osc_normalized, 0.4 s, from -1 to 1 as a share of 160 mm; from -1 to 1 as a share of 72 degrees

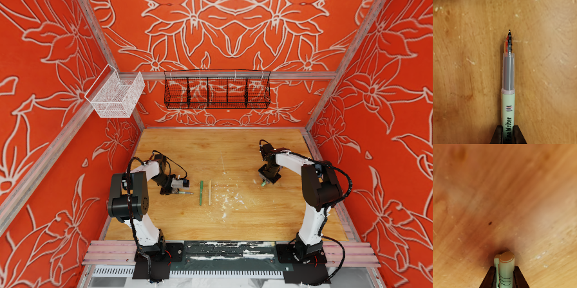R 337 -210 14, 1 1 -100, -75 -66 -1, 16. L 275 269 14, -2 -35 -94, -100 6 0, 9. Camera -127 53 880, 64 1 -76, 1 -100 -1

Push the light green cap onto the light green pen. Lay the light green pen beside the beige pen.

[0.014, 0.004, 0.070, 0.000, 0.000, 0.000, 1.00, 0.012, -0.004, 0.062, 0.004, -0.002, 0.001, 0.99]
